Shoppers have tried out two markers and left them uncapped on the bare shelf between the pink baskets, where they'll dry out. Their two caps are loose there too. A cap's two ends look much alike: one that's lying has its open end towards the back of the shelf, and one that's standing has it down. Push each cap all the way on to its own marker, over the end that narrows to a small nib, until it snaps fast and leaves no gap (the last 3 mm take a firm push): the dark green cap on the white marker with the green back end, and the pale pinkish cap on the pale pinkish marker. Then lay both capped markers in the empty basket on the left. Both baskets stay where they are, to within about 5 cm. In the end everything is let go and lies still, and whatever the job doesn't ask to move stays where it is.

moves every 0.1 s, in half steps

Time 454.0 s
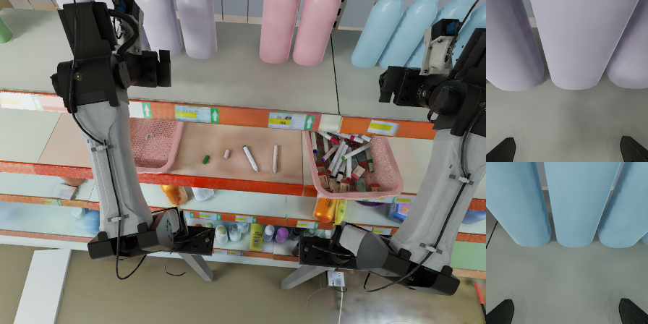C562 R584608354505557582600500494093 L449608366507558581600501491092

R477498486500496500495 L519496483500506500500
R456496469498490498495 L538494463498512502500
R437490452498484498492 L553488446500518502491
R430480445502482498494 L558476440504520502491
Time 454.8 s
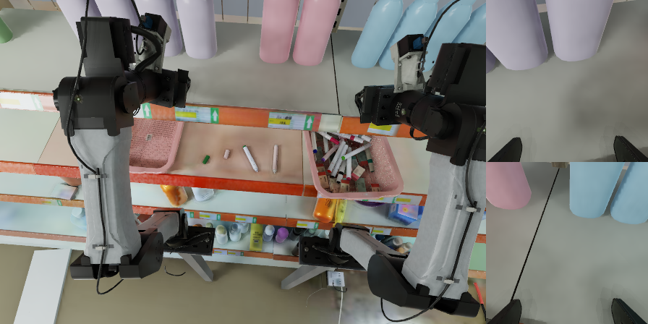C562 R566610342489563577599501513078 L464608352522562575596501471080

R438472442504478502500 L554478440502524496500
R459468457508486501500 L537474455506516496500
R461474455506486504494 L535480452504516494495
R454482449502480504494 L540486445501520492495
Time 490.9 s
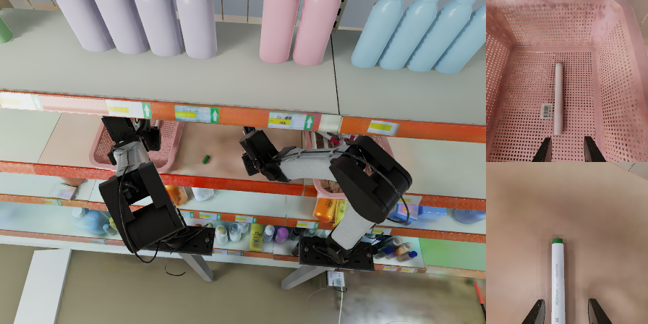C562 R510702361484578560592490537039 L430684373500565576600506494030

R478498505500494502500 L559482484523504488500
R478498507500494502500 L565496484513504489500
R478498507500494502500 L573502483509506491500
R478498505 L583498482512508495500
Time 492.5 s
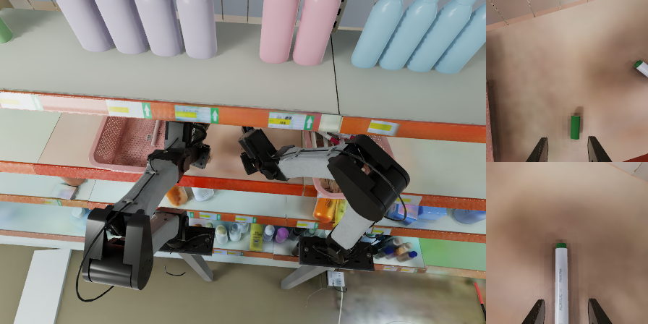C562 R509702361483578560592490539039 L468693360519579559593505463036

R490500501 L497528484477496516500
R492500503 L493524488481494515500
R492500503 L491524489481494515500
R490500501 L491526489481494515500
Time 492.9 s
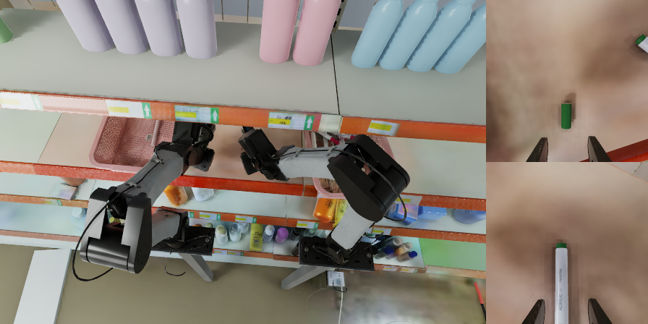C562 R509702361483578560592490539039 L470697357516587548592505460036

R490500501 L489518493487492511500
R490500501 L488516499493492511500
R492500503 L488514501495492508500
R492500503 L490518501495492508500
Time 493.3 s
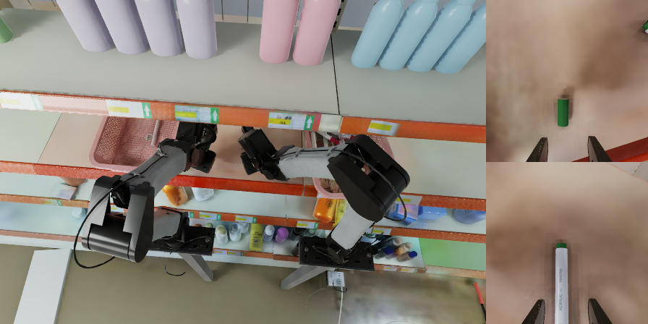C562 R509702361483578560592490539039 L470700356514590542591505459036

R492500503 L490516503497492508500
R490500501 L490516505497492508500
R490500501 L488514505499492508500
R492500501 L488508505498492506500
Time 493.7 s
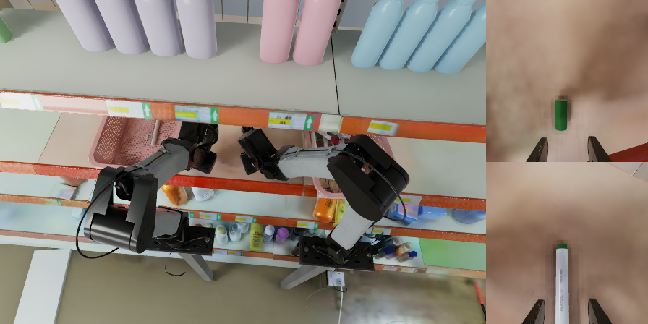C562 R509702362483578560592490539039 L470703356512591540591506459036

R494500500 L488504503500492506500
R494500502 L488502503500492506500
R496500502 L488500503500492506500
R496500500 L488500503500492506500
R496500500 L490500503500492506500
L490500503500492506500
L488500503500492506500
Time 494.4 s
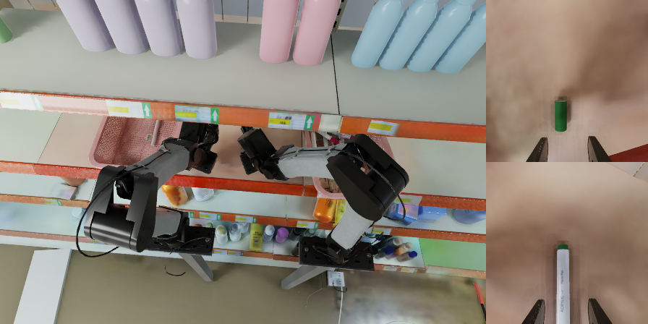C562 R508702362482578560592491539039 L471703356512591540591506459036

L488502503500492506500
L488502503500492506500
L488502503500492506500
L488500503500492506500
L488500503500492506500
L490500503502494504500
L492500503
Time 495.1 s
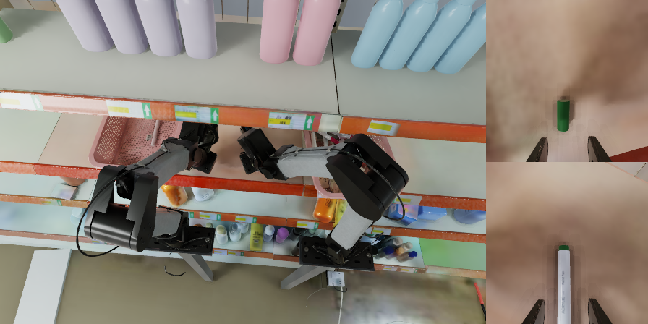C562 R508702362482578560591491539039 L470703356511591540591507460036

L492500501
L492500501
L492500501
L492500501
L492500501
L492500501
L492500501
L494500500
hold
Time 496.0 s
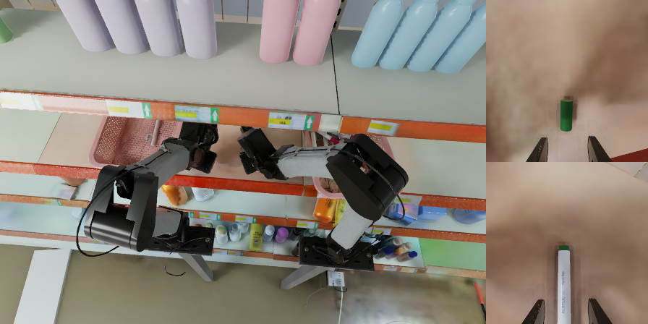C562 R508702362482578560591491539039 L469703357509591541592508461036

hold
hold
R495514508 L498518504500504500500
R491528515500498502500 L499534508498508500500
R493534517 L500546502494508502500
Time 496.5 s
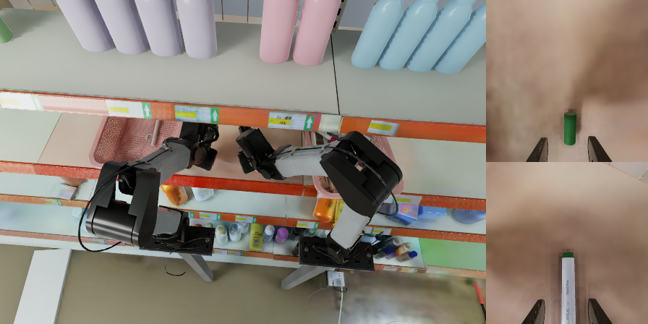C562 R506704364480577561591492540039 L470703360510589544592509461036

R497534512 L497550488488506503500
R501524514 L497544486490506503500
R499518516 L499540486492506501500
R501514508498500498500 L497538478490504501500
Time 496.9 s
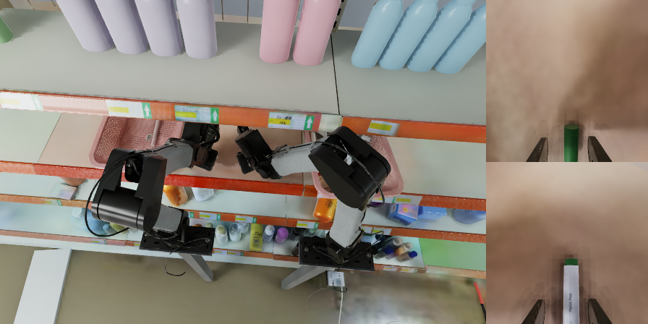C562 R505708365480577560591492541039 L470707362510589544591510460036

R504516502 L494536470486504501500
R508514497496500498486 L494530470486504501489
R510512495496500498486 L496528472488504501489
R510512495496500496469 L496526472488504501469
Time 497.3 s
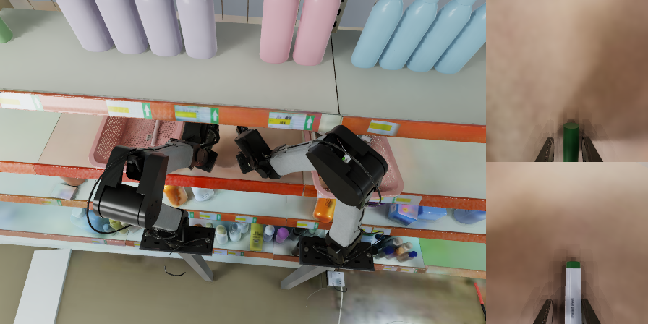C562 R505709366480578560591492541019 L470709361509590542591510460019

R512512495496500496475 L496526472488504501474
R510510495496502496489 L496524474488504501488
R512512495496502496489 L498524474490504501488
R510494495498502498489 L499508478492504501488
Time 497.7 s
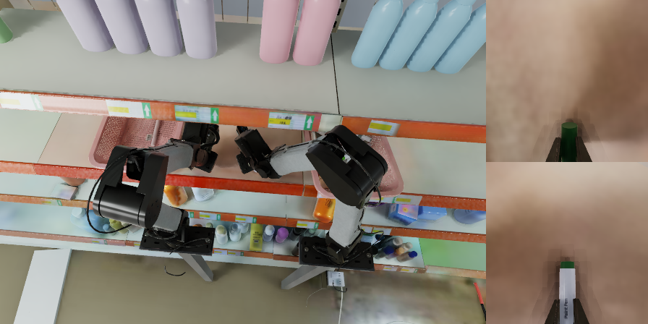C562 R505710366480578559591492542012 L470709361509590542591510460013

R510480493500502500490 L499492482496504498490
R511462485 L499472478
R514444477 L499456482
R511432483505508510490 L509446487499504490490
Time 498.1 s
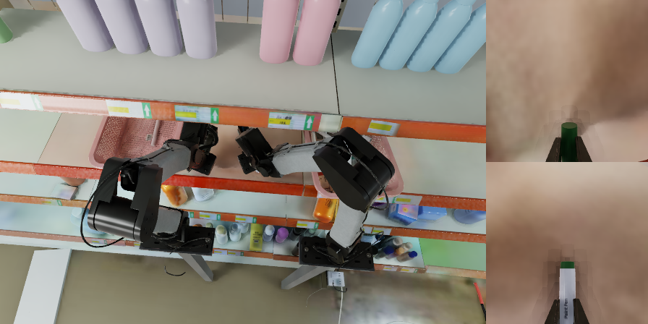C562 R506706364481579558590491542013 L468705356508592539591509460013

R509430489505512516490 L518444493501502482490
R512444497504522526490 L534456492496500468490
R512456503502528534490 L547466487493498456490
R515464511501532540490 L561474484488496447490
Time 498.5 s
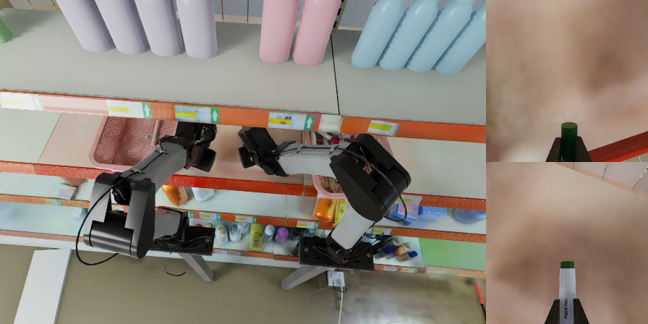C562 R505697366476574563594501534013 L472699355519590539592497461013

R521474511499534542490 L569476479486496443490
R527480514495534542490 L574476473482498441490
R525482514495534544490 L576474469480500439490
R525480518495534544490 L578472467478500439490
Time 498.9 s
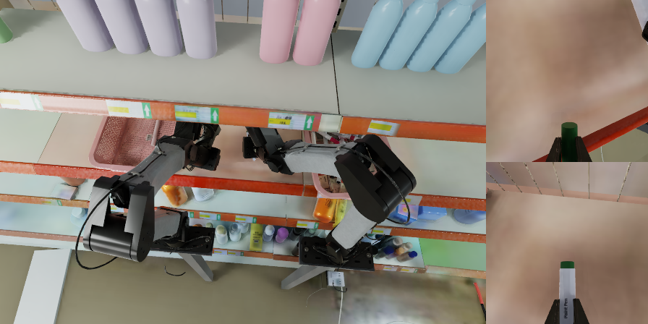C562 R507693371472568568596521519013 L481696353541585533589471464013

R525480518495534544490 L576472465478500439490
R525480518495534544490 L574472465476502439490
R525482516495534544490 L571474459474504440490
R527486514493532547490 L565478456470504440490
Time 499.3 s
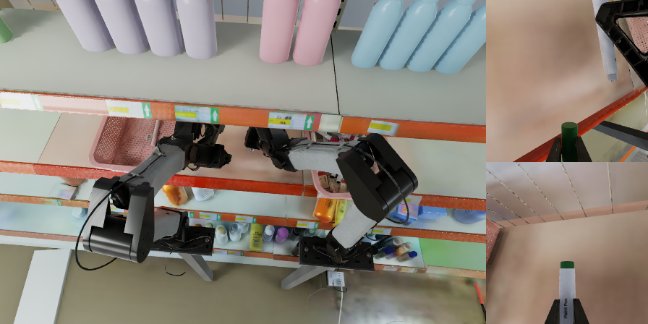C562 R508688377469560574591542504013 L491691351562573529578446468013

R527490512493532547490 L561478456468504442490
R525494510491532547490 L553480460468504446490
R522498507489530547490 L548482467466506448490
R520504499489526539490 L538492475469506460490
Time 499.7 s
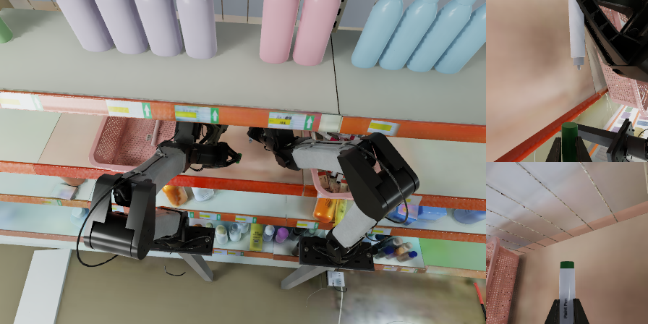C562 R509684381467553578579560493013 L498687350577559524564428473013

R519514491488522531490 L529496484474506470490
R515516487488516525490 L521500489481506479490
R515518487489514519490 L515500491485506483490
R513518481491512515490 L511498489489506489490
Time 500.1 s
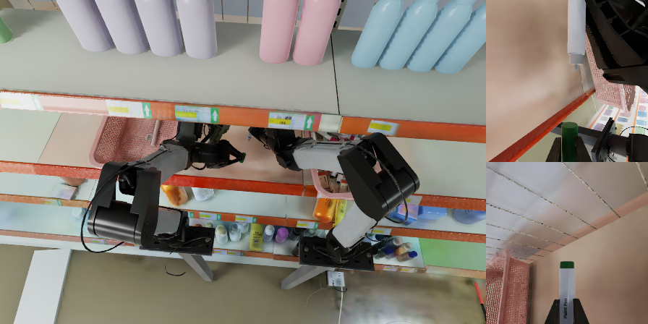C562 R510683382466550580568571485013 L501687350583552519556419479013

R512518473491510513490 L509496489491506491490
R512518469493508511490 L507496491493504492490
R512512471495508508490 L505496492495504492490
R508506475496508506490 L505496492495504492490
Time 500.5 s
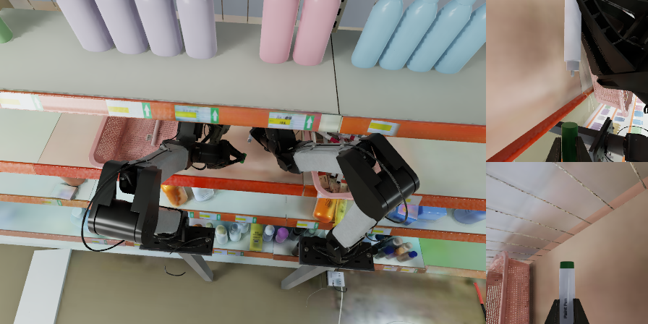C562 R510686381466551579565574480012 L501687350583552518555419481013

R509500481498506504490 L505496492497506492490
R513498483500506502490 L505496492498506494490
R513498485 L505496492498506494490
R513498485 L505498492498504494490
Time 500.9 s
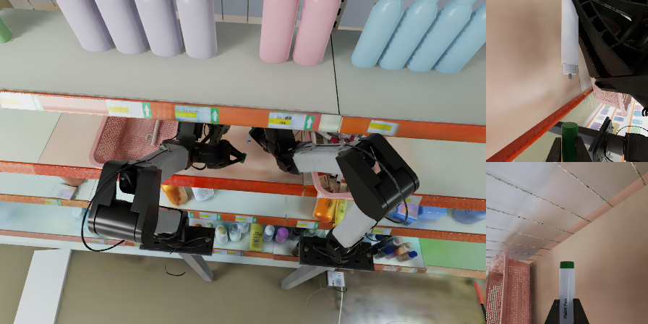C562 R510686380466551579564574480012 L501687350584552518554418481013

R513498485 L505498492498504494490
R513498485 L505498492498504494490
R511498485 L505498490496506494490
R511498485 L505500490496506494490
R511498485 L505498490496506494490
R511498485 L505498490498506494490
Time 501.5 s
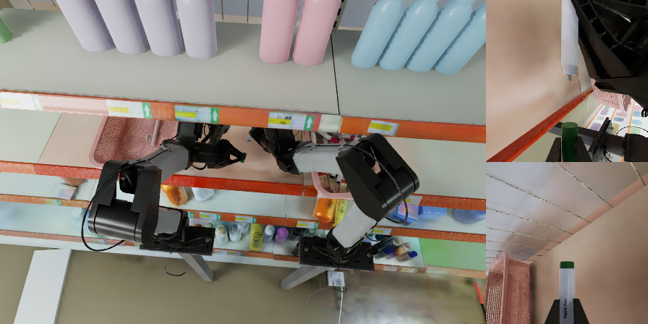C562 R510686380466551579564574480012 L502687350584551518554418481013

R513498485 L505498490498506494490
R509498487 L505498490498506494490
R506498494 L505498490498506494490
R504500494 L505498490498506494490
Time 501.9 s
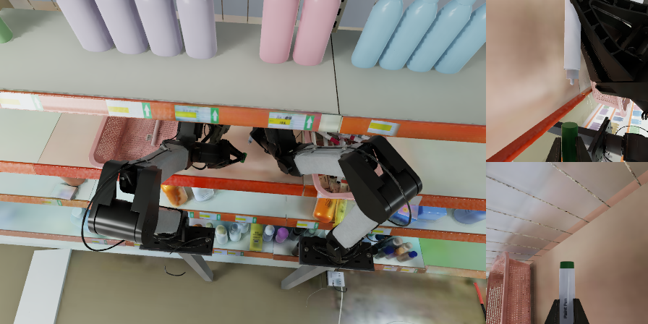C562 R511685379467550580563575479012 L502686350584551518554418481013

R506500494 L503500492498504496490
R506500494 L502502494
R504500494 L500502496
R504500494 L500502496
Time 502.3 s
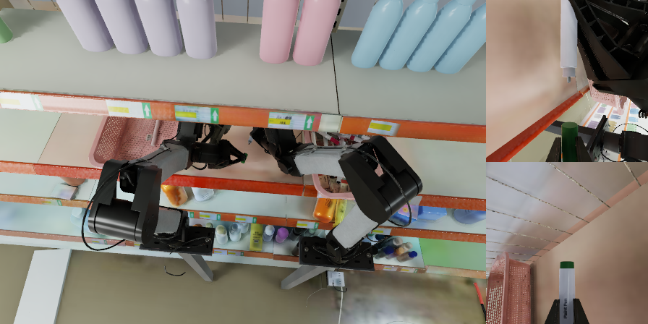C562 R511685379467550580563575479012 L502686349585550516552417481013

R504500494 L500504496
R504502494 L500504496
R504500496 L500504496
R504500496 L500504496
R504500498 L500504496
R504500498 L500504496
R504500498 L500504496
R504500498 L500504496
R502500498 L498502506502498502490
R500500500 L495502514508496503490
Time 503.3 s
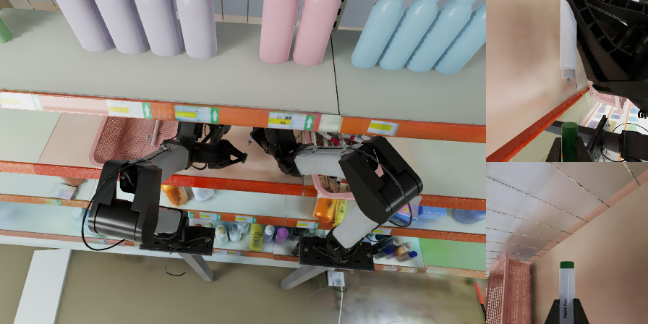C562 R511685379467550580563575479012 L502686350585549517552417479013

L495502516508496503490
L493504515506494506490
R498500498 L493506513504494506490
R496500496500498500490 L493506511502494506490
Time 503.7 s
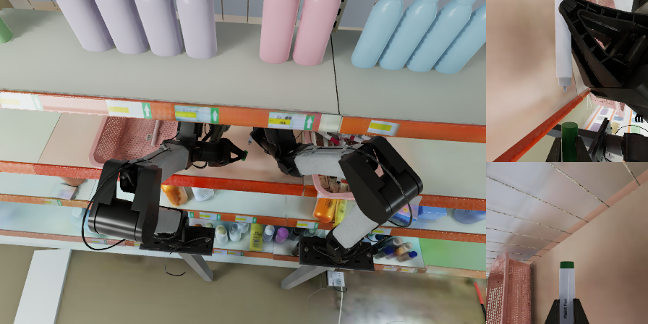C562 R511685379467550580563575479012 L502685351585549519552418477013

R492500495 L492508507500494506490
R489500493500496500490 L494508506500496506490
R489500491 L494506506500496504490
R489500493 L494506506500496504490
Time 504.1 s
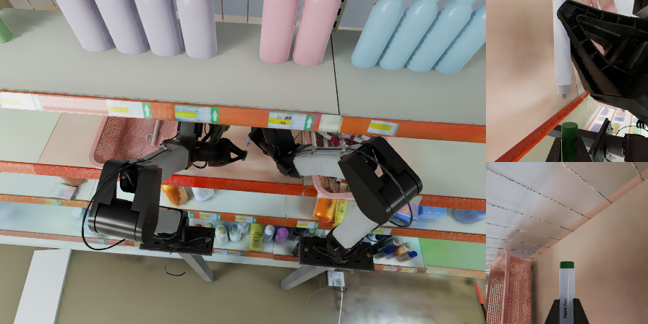C562 R509685378466550580564575480012 L502685351585549519552418477013

R485500489500494500490 L494506506500496504490
R481500487500494500490 L494506506500496504490
R479500485500492500490 L494506506500496504490
R475500482498490500490 L494506506500496504490
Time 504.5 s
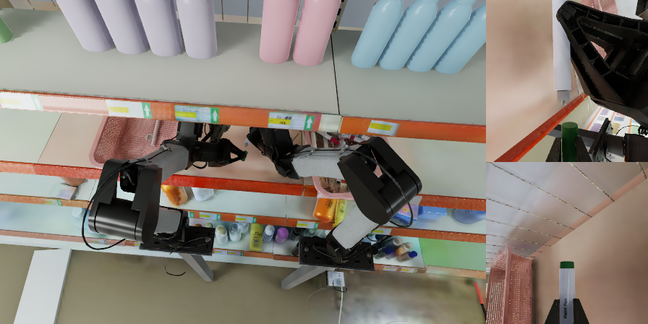C562 R508685377466550580564574481012 L502686351585549519552418477013

R472504478496488500490 L493502513504494506490
R468508474494484502490 L493498518506494506490
R462510468492480503490 L492494523508492505490
R457514463490476505490 L492490527510492505490
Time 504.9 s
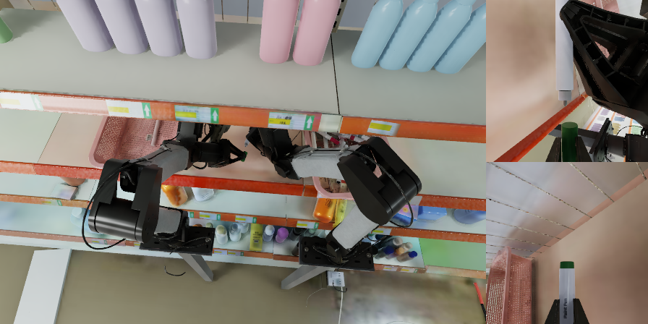C562 R508685377467550580564574481012 L502686351585550519553418478013

R466516464490480505490 L494490526506494504490
R474516466490482505490 L498490528504496504490
R476516466490482505490 L498488528504498504490
R482518469490484503490 L500482530506500502490
R486516473490488503490 L502476532508500499490
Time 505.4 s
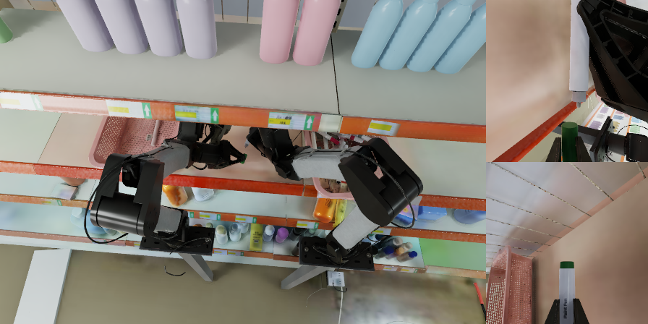C562 R508685376467550580564574481012 L502688350584552516554418481013

R490516477490490503490 L504472532508502497490
R497516478490492503490 L504470532508502497490
R495520478490490503490 L504468530510502497490
R495524478490490501490 L504468528512500495490
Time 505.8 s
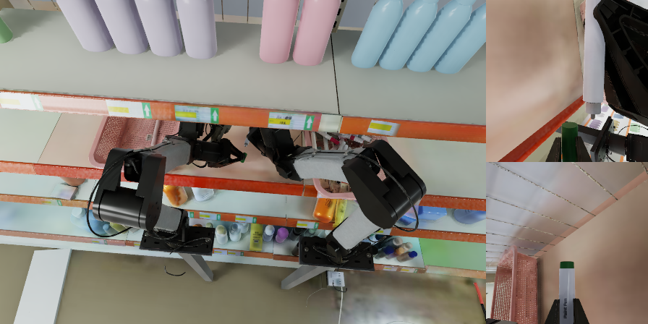C562 R508683375464548580562577481012 L502689352583553515555419481013

R497530480490492497490 L505470522510500495490
R501530484492494495490 L507470518510502493490
R503528486492494495490 L507470518508502493490
R503528486492494495490 L507470516508502493490
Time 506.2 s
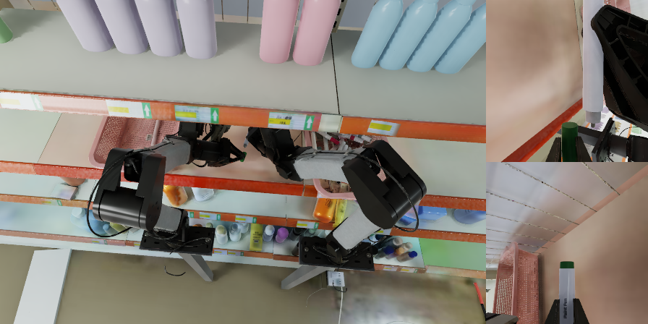C562 R507683375462549579561577482012 L501689352583553516556419481013

R503528486492496495490 L507470516508502493490
R505528488494496494490 L507470516508502493490
R505528488494496494490 L507470516508502493490
R505528488493496492490 L507470516508502493490
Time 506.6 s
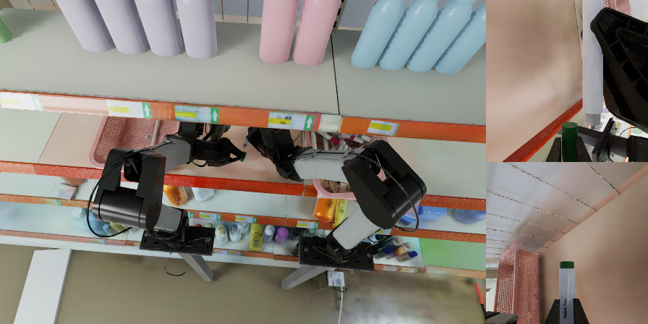C562 R507683375462548579561577482012 L501689353583553517556419481013

R505528488491496493490 L507470514508502493490
R505532488491496493490 L507474510506504494490
R505534488491496491490 L507478508506502494490
R505536488491496491490 L507480508506502494490
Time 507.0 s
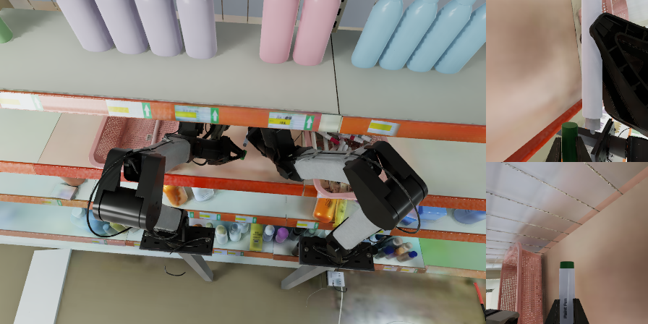C562 R507682375462547579560578482012 L502688353583553517555419480013

R505536488491496491490 L507480508506502494490
R505536488491496489490 L507480508506502496490
R505536488491494489490 L507480508506502496490
R505536488491494489490 L507480508506502494490
R505536488491494489490 L507480508506502496490
R505536488491494489490 L507480508506502496490
R505536488491494489490 L507480508506502496490
R505534488493496490490 L507480508506502496490
R504516500496498494490 L500492498502502498490
R503500512500500500490 L495502488500500500490
R503500518 L491500479
R503502522 L486500469500502498490
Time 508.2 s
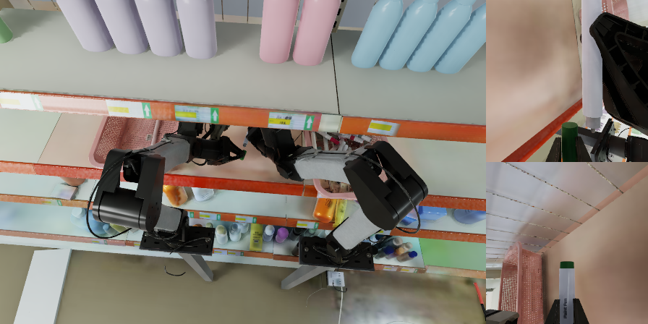C562 R507682375461547579559579482012 L501687353583553517556419481013

R497506518502504498490 L477500457499504492490
R493512513504508498490 L473502450499508488490
R493514509504508496490 L481502449499512486490
R488506503506510498490 L483504455499512486490
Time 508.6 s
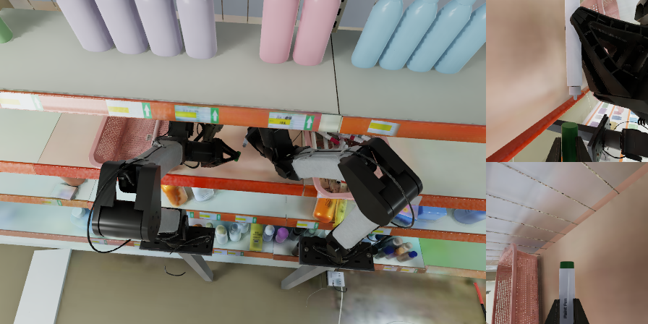C562 R506684376463549579561577481012 L497685350586549517551417479013

R488496499508512501490 L483514455495512488490
R490498497508512503490 L483516461495510490490
R496502496506514504490 L488516467497510492490
R500506496504514502490 L490516473498508494490
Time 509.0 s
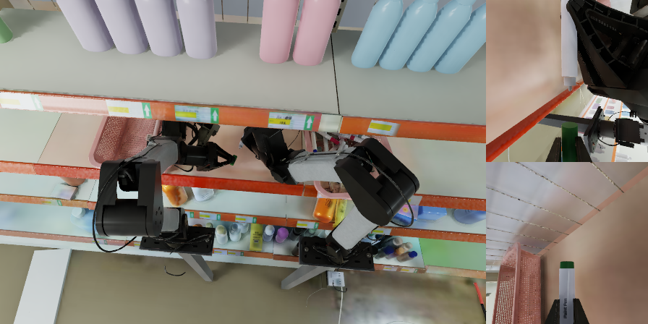C562 R504684374465546582561578483012 L494684347588544514547414479013

R498506494502512504490 L493514478498508494490
R498504496502512504490 L495512482496506496490
R500504498502510504490 L499510488496504498490
R502502500502508504490 L501510492
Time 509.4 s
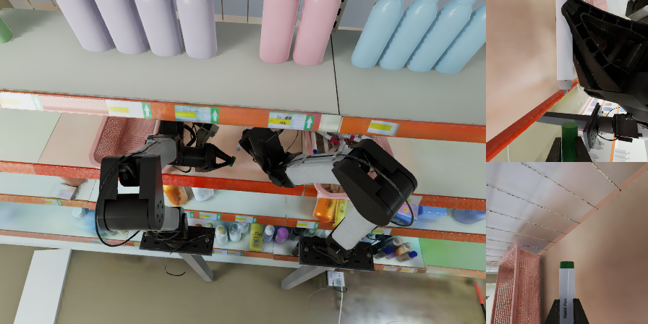C562 R503684372467545583561577482012 L493684346590542512544413477013

R502502502500508504490 L501512492
R502500504500506504490 L501514490494502500490
R500500504500506506490 L499514488494502500490
R500500504500506504490 L501514488
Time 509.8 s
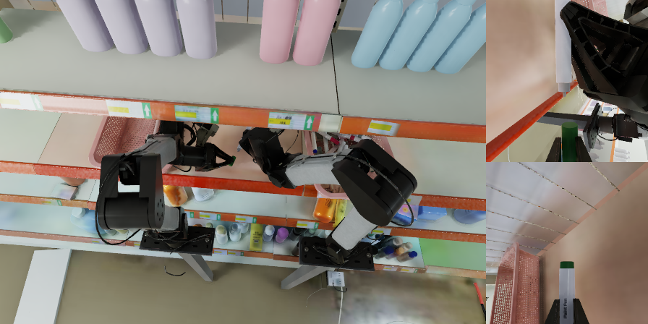C562 R503684372468545583561577482012 L493684346590542512543413476013

R500500504500506504490 L499512488494502500490
R500500504502506504490 L499514488492500501490
R500500506500506504490 L499514488492500501490
R500500506500506504490 L499514486492500501490
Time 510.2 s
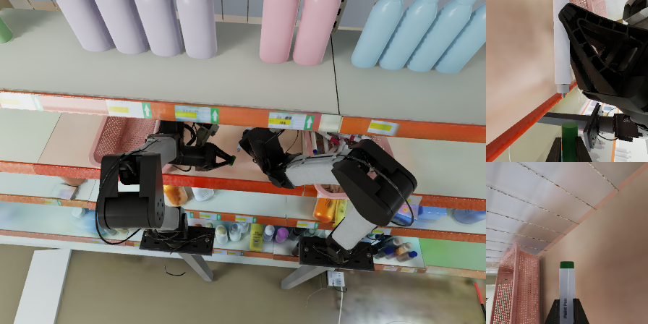C562 R503684372468545583561577482012 L493684346590542512543413475013

R500500504500504504490 L499514486492500501490
R500500506500504504490 L499514486492500501490
R500500506500504504490 L499514486492500501490
R500500506500504504490 L499514486492500501490
R500500504500504504490 L499514486492500501490
R500500504500504504490 L501514488492500501490
R500500504500504504490 L501512490494500500490
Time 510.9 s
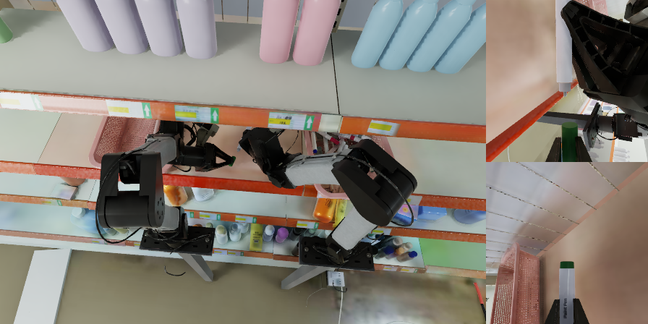C562 R503684372468545584560578481012 L493685346590542511543413476013

R500500506500504504490 L501512490
R500500504 L501510490
R500498504 L501510490
R500496504 L501510490
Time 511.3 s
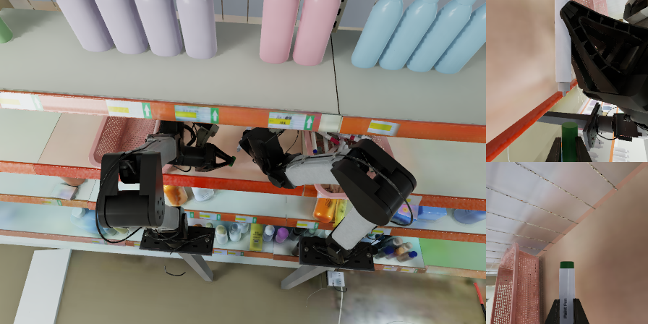C562 R503685372468545583560578481012 L493685346590542511543413477013

R500496504 L501510490
R500496504 L501510490
R500498504 L501510490
R500498504 L501510490
L499508492
L500504496
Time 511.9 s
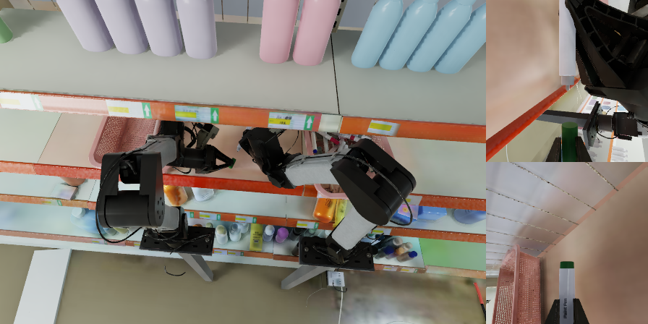C562 R503685372469544584559578481012 L493686345590542511543413478013

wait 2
L500502502496498500490
L500500504492494499490
L498500504492494499490
L500500504492494499490
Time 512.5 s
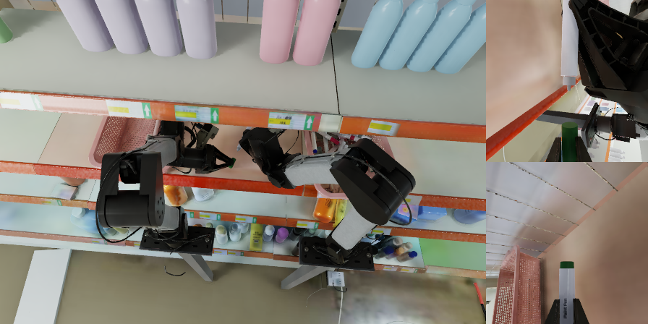C562 R503685372469544584559578480012 L493686345590542511543412481013

R496500498500498500490 L500500504494496498490
R494500496498496500490
R490502495498494502490
R485502493496490502490
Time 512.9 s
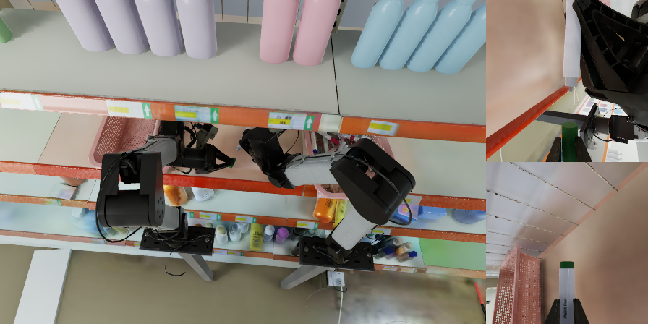C562 R503685372469544584559579481012 L493686345590542511543411483013

R481502491496488504490
R479502489494486504490
R477504488494484504490
R475504486494484506490
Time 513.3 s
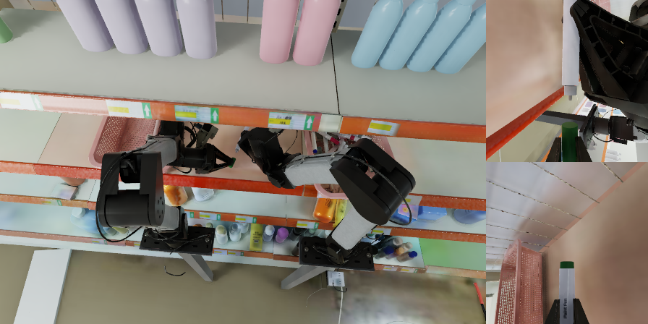C562 R501685371464545582558579482012 L493686345590542511543411484013

R475504486494484506490
R475502486494484504490
R475506482494484504490 L498496502502500500490
R470508476492480505490 L498494506504500500490
R466512470490478505490 L499492510506500502490
